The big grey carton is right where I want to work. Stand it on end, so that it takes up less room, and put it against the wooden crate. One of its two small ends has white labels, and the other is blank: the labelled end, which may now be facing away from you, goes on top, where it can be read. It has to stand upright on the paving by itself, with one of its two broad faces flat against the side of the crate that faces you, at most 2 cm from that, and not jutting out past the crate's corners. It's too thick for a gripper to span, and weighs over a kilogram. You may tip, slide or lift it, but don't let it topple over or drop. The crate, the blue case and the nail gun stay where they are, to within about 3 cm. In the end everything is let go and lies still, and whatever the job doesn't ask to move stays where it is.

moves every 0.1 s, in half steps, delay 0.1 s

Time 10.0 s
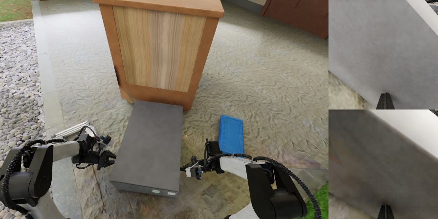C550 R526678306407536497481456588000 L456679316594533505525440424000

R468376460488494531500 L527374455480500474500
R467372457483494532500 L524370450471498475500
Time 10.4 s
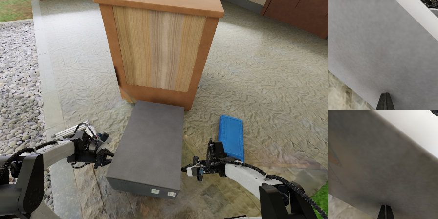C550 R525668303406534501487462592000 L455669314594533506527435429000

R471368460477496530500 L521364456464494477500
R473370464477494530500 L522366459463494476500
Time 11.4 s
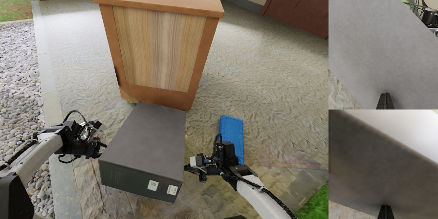C550 R524651299404527505503492600000 L454648314594533507532419451000

R482416491521484519500 L525430464492502478500
R481418493524484518500 L525430464493502477500
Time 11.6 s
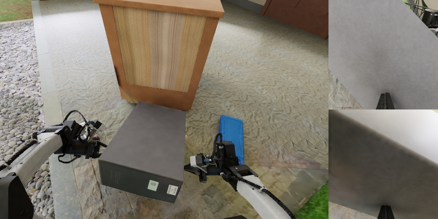C550 R524651299404527505503493600000 L454648314594533507532419452000

R481418493524484518500 L525430464493502477500
R481418493524484518500 L527430465493502477500
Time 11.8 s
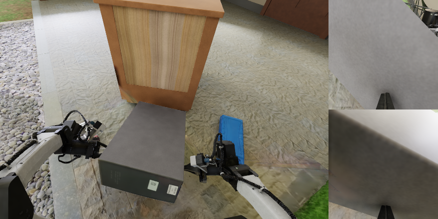C550 R524651299404527505503493600000 L454648314594533507532418452000

R481418493525484520500 L527430465493502477500
R478406493530490520500 L529426472492506481500
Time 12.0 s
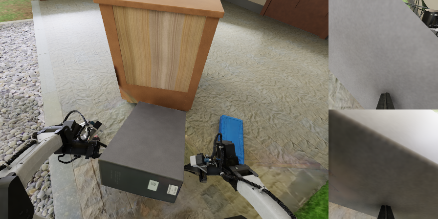C550 R524651299404527505503493600000 L454648314594533507532418453000

R473394492536496523500 L532422479491510483500
R478388496531496522500 L534408479487508480500
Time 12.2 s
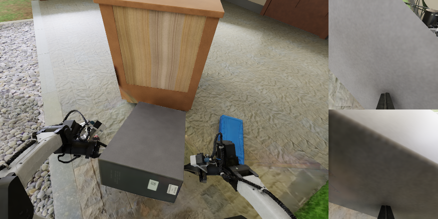C550 R523648299404526507505493600000 L454646315593535507534419452000

R486394499523494520500 L541408473483504477500
R491396505513490520500 L544410466477500474500
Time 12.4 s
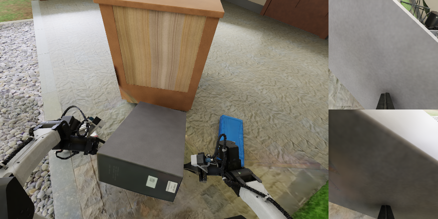C550 R523646299404525509507492599000 L454642316593535507534419452000

R494386511510490520500 L548402464472498474500
R498376516506490522500 L551386466474498472500
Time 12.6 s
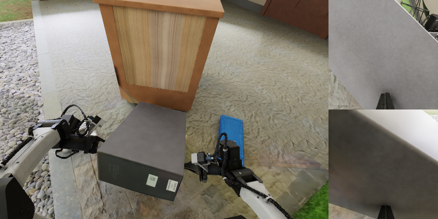C550 R524644300404525510509495599000 L454642317593535507535415460000

R498372516503490522500 L554374469479498471500
R495374516500490523500 L554370479479498471500
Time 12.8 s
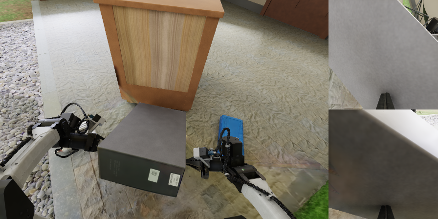C550 R525639303403523512512499599000 L455638318593535508536413467000

R495374519498490522500 L557372486478500470500
R494376531500494520500 L557370498479500468500
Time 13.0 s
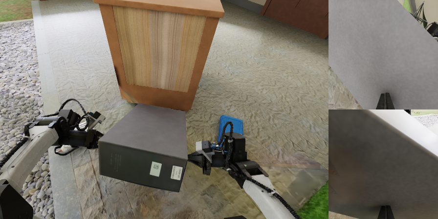C550 R525635306403522513514505599000 L456635320593536510537411474000

R494374544499498517500 L558372507477502467500
R496386558496504515500 L558382520478500470500
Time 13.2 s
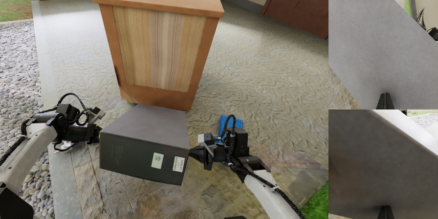C550 R526630310403520514517510598000 L456630324592537513539410480000

R499398567493510512500 L559394528476500472500
R496416550498508509500 L557414511481506473500
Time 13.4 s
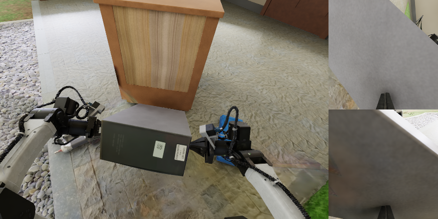C550 R527625315403519517520517596000 L457625329592536516538408488000

R498422559497512508500 L557420518481504475500
R501424571492516507500 L556426526480502477500
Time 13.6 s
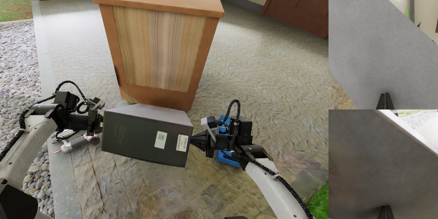C550 R527623319404519518522523595000 L457623332592536517537407495000

R503422588488520509500 L558426542479498478500
R504426596485524509500 L561430552480496480500
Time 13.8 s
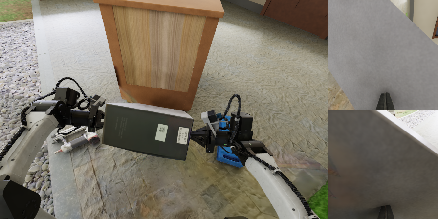C550 R528620324404518520525530592000 L458620338592535519535406504000

R504430599484524508500 L563436556480496480500
R503436601484526508500 L565442560482494481500
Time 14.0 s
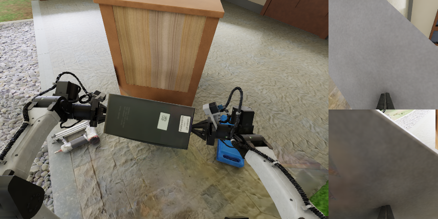C550 R529617330404517523528538588000 L459617344592533522531406512000

R502440602484526508500 L566446561482494481500
R497442602484526508500 L568452563482494481500
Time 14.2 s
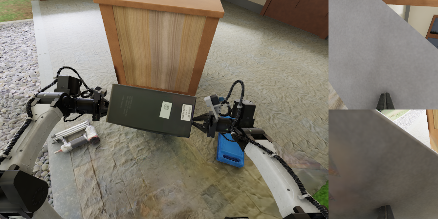C550 R530614337405517526531545584000 L460614350592531525527406519000

R496446603484524508500 L569456564483494479500
R494450602483524509500 L571460565486494479500
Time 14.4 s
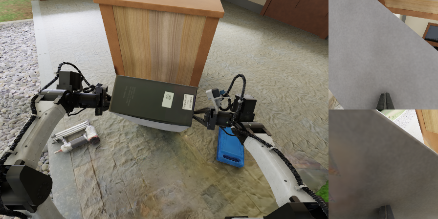C550 R532611344406516529534552578000 L461612357592529528521406526000

R490454601483524509500 L573466566486494479500
R488458600483524509500 L575470566486494479500
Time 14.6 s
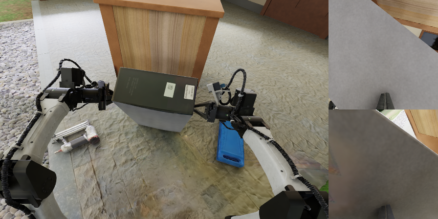C550 R533610351407516533536558573000 L463610363591526532515406531000

R484464596481522508500 L577474564487494480500
R479468592481520511500 L579480561487494480500
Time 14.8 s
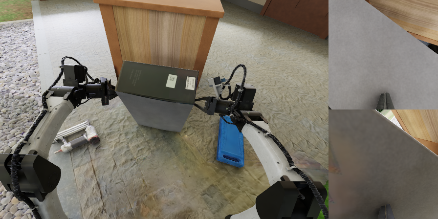C550 R534608358409517537539564566000 L464609371590523536509407535000

R475474584481518511500 L580484557489496481500
R470480578480516510500 L582490551490498480500
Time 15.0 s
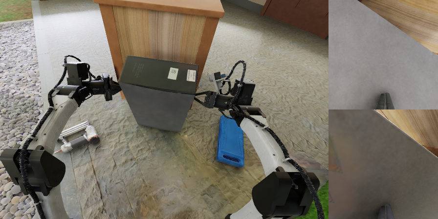C550 R535608365411517541541569559000 L465609377589520540503408539000

R467482553488510509500 L578492527494504485500
R463484545488506509500 L578494520495504486500
